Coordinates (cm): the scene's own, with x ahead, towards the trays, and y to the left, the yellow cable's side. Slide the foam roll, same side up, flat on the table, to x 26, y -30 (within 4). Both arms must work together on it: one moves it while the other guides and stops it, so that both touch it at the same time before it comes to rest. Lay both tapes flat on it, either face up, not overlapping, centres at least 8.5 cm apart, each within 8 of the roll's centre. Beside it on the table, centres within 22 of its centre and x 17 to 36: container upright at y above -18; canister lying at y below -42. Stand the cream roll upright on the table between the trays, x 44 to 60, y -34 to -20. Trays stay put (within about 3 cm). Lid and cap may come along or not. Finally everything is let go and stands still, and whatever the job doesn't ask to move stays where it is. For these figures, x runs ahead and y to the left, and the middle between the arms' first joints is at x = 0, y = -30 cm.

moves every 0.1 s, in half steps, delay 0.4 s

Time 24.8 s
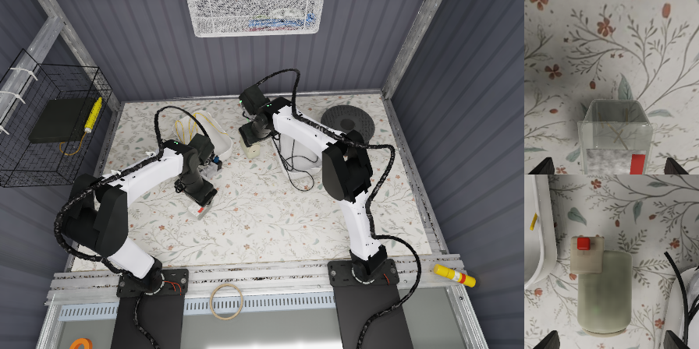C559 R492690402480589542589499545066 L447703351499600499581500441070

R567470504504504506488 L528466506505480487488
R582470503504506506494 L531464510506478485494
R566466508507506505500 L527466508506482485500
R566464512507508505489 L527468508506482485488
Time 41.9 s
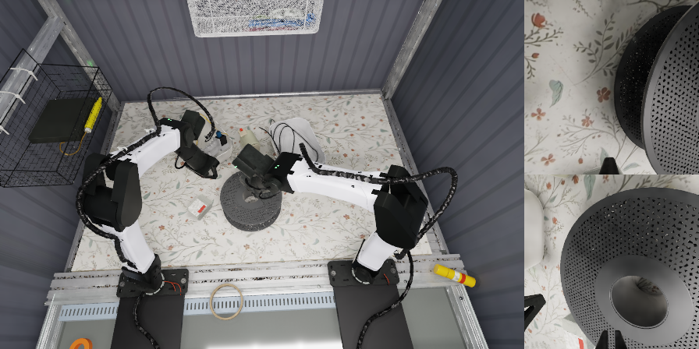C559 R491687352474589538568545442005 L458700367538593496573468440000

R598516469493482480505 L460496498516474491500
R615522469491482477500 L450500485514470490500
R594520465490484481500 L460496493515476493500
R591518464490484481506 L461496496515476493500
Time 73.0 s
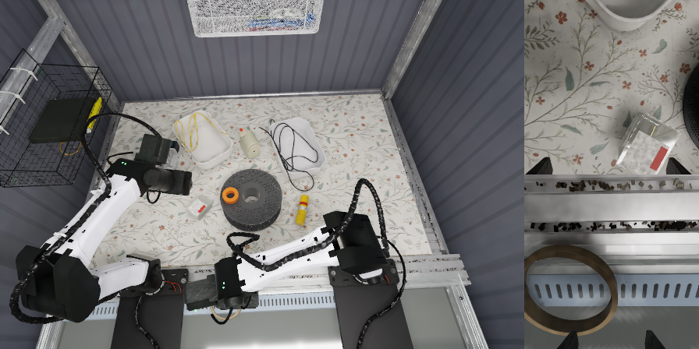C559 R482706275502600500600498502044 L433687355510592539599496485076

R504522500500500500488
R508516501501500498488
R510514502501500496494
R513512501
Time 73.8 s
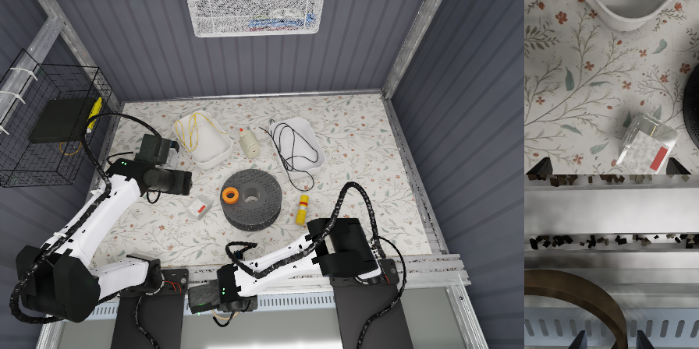C559 R480716275500600500600500502033 L433687355510592539599496485076

R512510502501498496488
R512510502501498496494
R514510503501498496494
R514510503502498494494
R514492503
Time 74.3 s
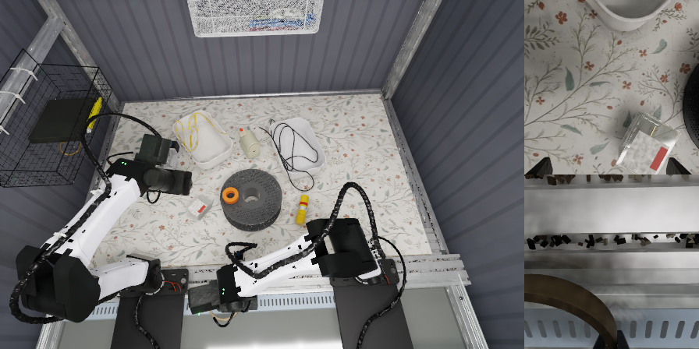C559 R480716275500600500600500502008 L433687355510592539599496485076

R514472503
R510438502
R506406500
R506402500
R514408503
R520438503
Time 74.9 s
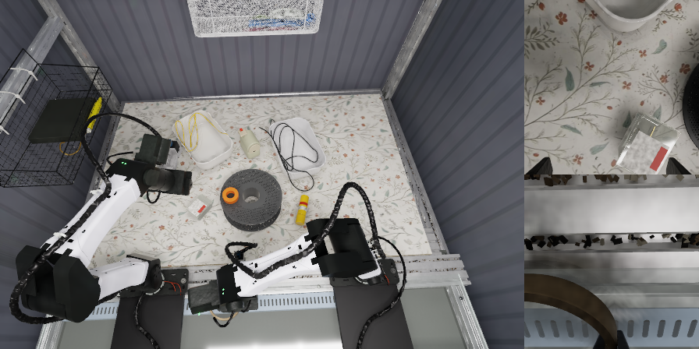C559 R481716275502600500600498502007 L433687355510592539599496485076

R522462504
R518476505
R512478502
R508478501
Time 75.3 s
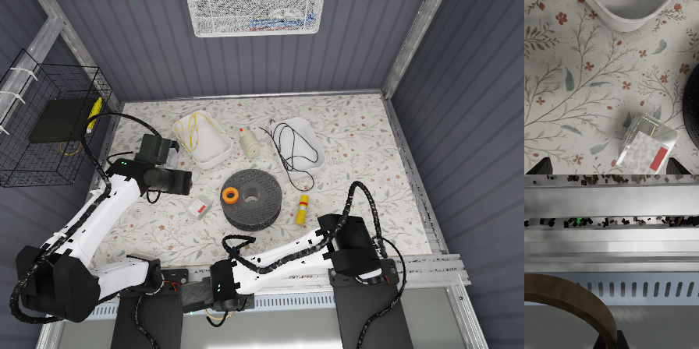C559 R479704274501600500600499502007 L433687355510592539599496485076

R506478502
R504478501
R504478501
R504478501
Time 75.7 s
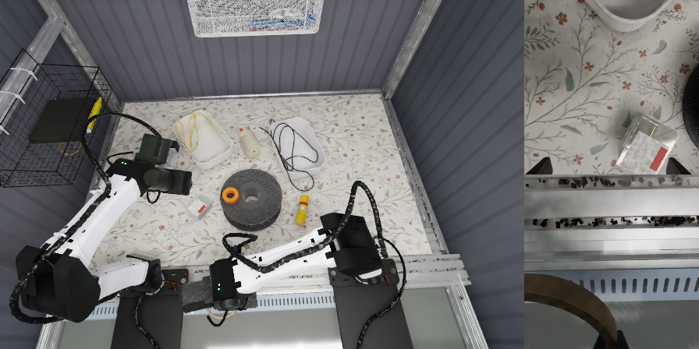C559 R481703275503600500600497502007 L433687355510592539599496485076

R504478501
R504478501
R502478501
R500482500
R500490500
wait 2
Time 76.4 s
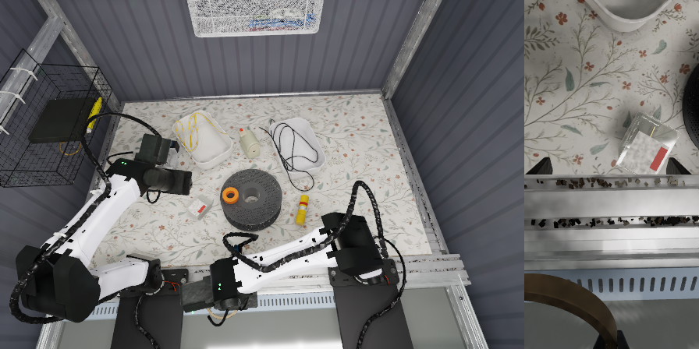C559 R481702275503600500600497502007 L433687355510592539599496485076

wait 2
R508494524
R518488549
R528482573
R536486591501498498494
R540490592501496496494
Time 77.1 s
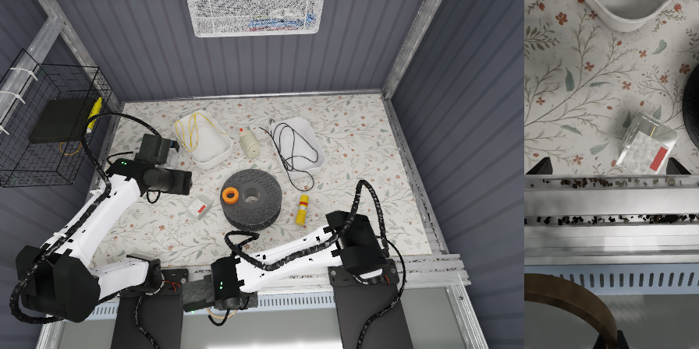C559 R481700275502600500600498502007 L433687355510592539599496485076

R532502563502494494494
R533504560500492494494
R535504567500494494494
R542500580500494494494
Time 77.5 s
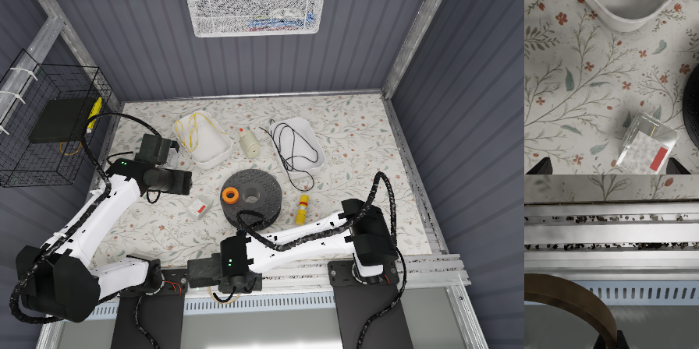C559 R483696283499600500600501501007 L433687355510592539599496485076

R533500564500496494494
R533500560500496494494
R535504565500496494494
R539504579500496494494
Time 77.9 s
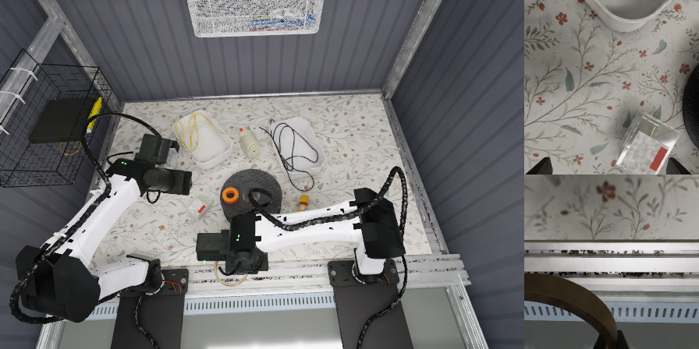C559 R487693295499600500600501502007 L433687355510592539599496485076

R533506564
R533508560500496496494
R536510563500494496494
R539508577498496495494
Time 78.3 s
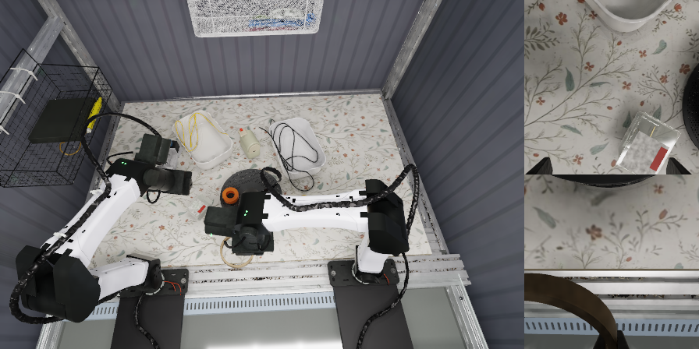C559 R490691304499600500600501502007 L433687355510592539599496485076

R532508561498498495494
R531510559498496495494
R528508562499494497494
R530508578499494497494
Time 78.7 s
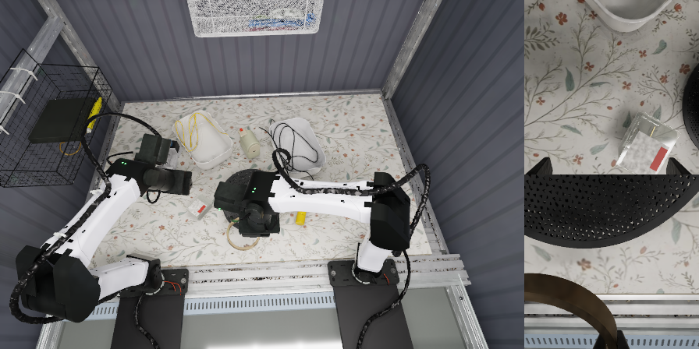C559 R495690318499600501600501500007 L433687355510592539599496485076

R521508562
R517508562499494497494
R519512567499492497494
R524514582497494497494
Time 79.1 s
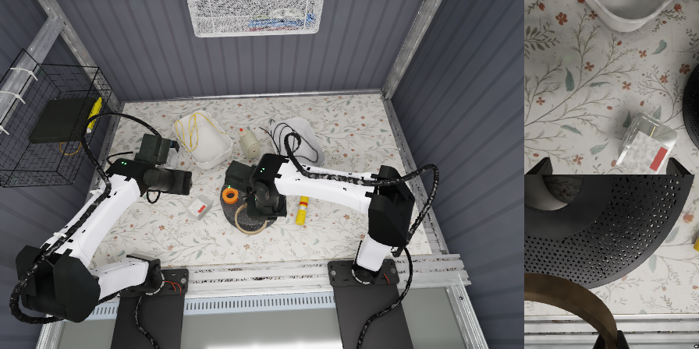C559 R499690326500600501600500500007 L433687355510592539599496485076

R522518566498496495494
R517528558498492495494
R515536551495490496494
R514538552497492497494
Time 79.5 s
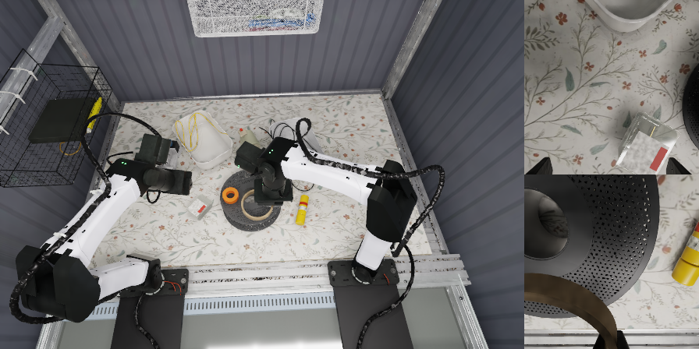C559 R504688338500600501600500499007 L433687355510592539599496485076

R511534549
R499538532
R492542521
R494546517
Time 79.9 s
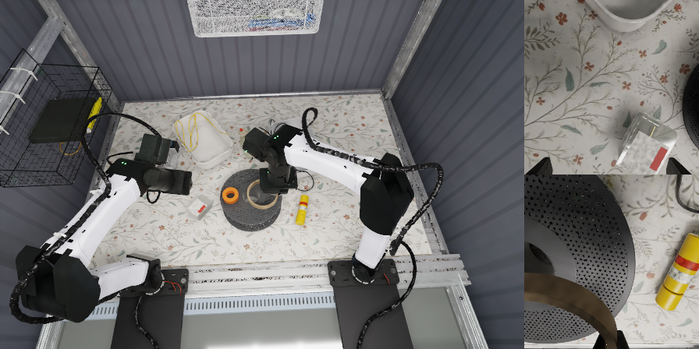C559 R508690347501600500600499501007 L433687355510592539599496485076

R498552512
R503554508
R503550508495500496494
R503550508
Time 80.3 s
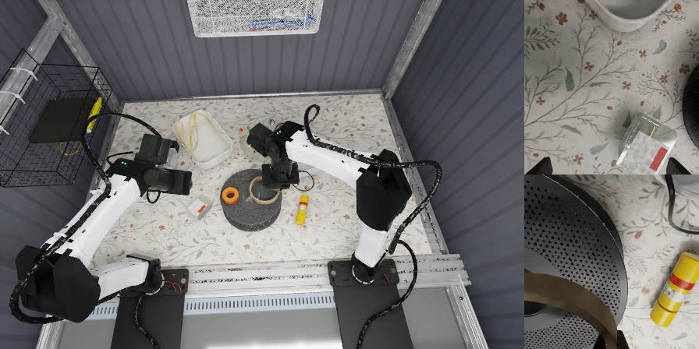C559 R509692351500600501600500503007 L433687355510592539599496485076

R503550508
R504548506
R504542506
R504536506
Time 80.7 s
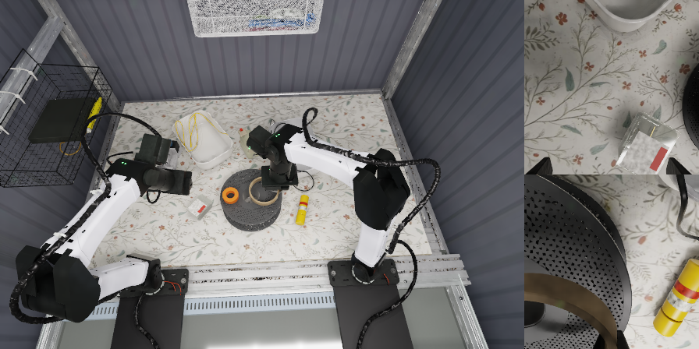C559 R508695351500600502600500503007 L433687355510592539599496485076

R505534504495502496524
R507534503495502496524
R506528502495502496517
R504522501
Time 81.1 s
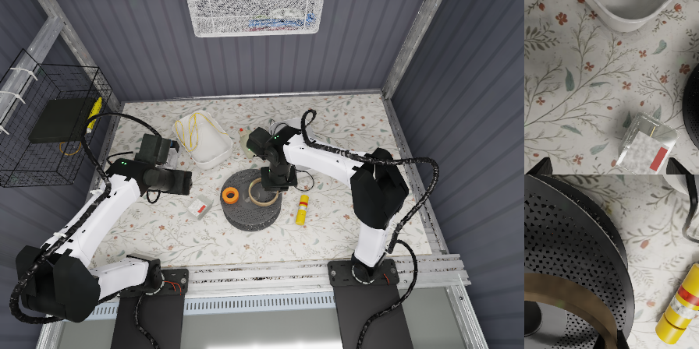C559 R508697352500600502600500504007 L433687355510592539599496485076

R504520501
R504520501
R504520501
R504520501
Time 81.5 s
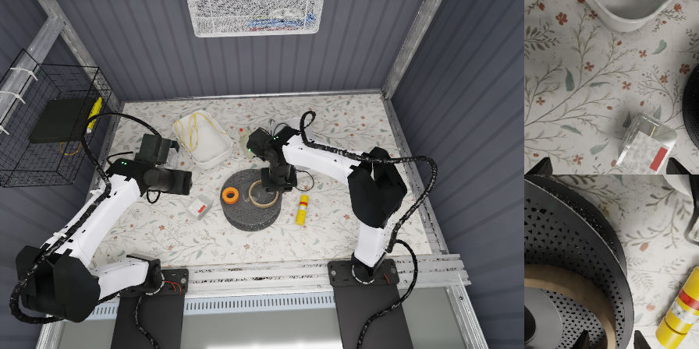C559 R509698352501600501600499503029 L433687355510592539599496485076

R504520501
R504518500
R503512499
hold
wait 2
